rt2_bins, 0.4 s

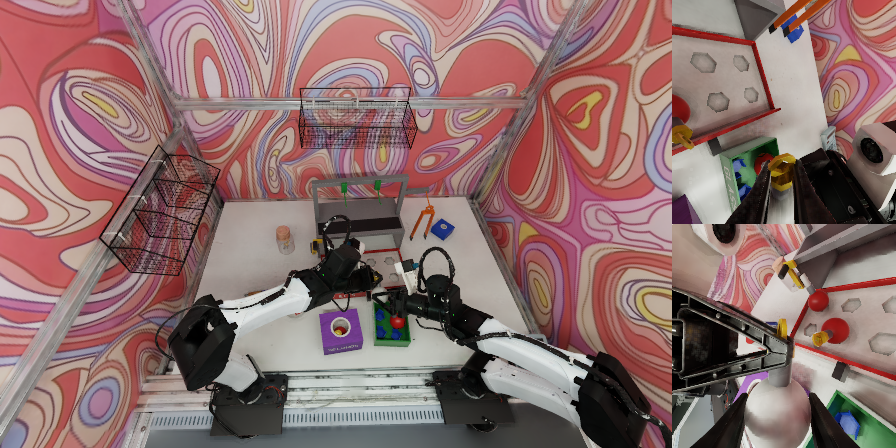R 206 -62 154, 44 81 -38, 48 -57 -66, 50. L 247 -50 179, 35 -74 -57, -23 -66 71, 20. Camera -140 69 891, 64 -1 -77, -2 -100 -1

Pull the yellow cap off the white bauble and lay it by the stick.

0 128 129 128 128 128 128 128 144 130 139 128 128 127 207
